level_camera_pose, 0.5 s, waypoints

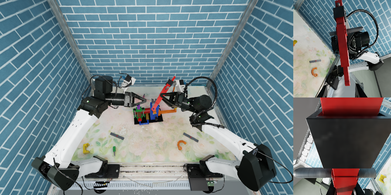R 72 446 384, -94 -25 21, -13 88 45, 18. L -21 447 355, 97 22 10, 23 -78 -57, 40. Camera 861, 0 77 64, 100 1 0
R518612346406475521487588545018 L495612339597522510523422443040

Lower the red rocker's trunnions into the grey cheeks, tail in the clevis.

R513610345407465511478578559000 L495612339597522511524422442041
